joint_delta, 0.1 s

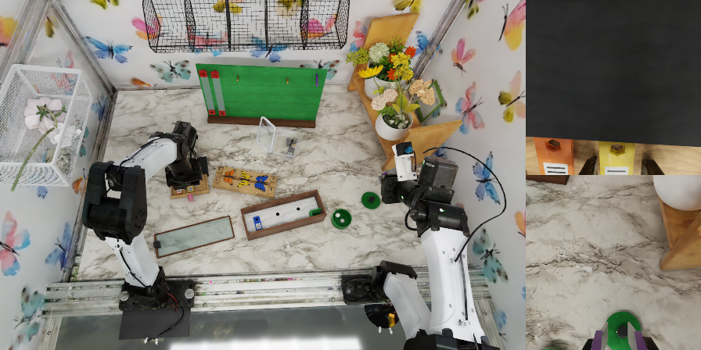R joints -16 48 43 -41 -12 -12, 259 -325 175, 70 6 -71, 8 -100 0, 31. L joints -12 110 71 -52 1 -24, 326 241 19, -1 0 -100, 22 -98 0, 29. Camera -91 16 901, 45 -1 -89, -3 -100 0

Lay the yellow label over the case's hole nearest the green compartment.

R500500500500500500498 L500500500500500500486
